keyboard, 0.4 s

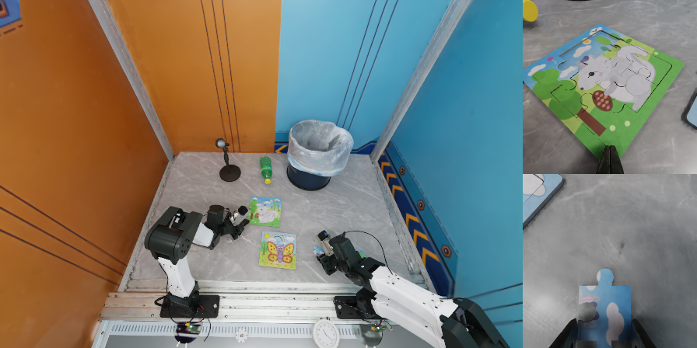R 244 883 299, -27 83 48, 88 0 48, 41. L -70 880 448, 71 51 48, 55 1 -83, 0. Camera 897, 0 77 64, 100 1 0

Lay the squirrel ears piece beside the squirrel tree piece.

R> a6 r31 w6 i3 q1 j2 x3
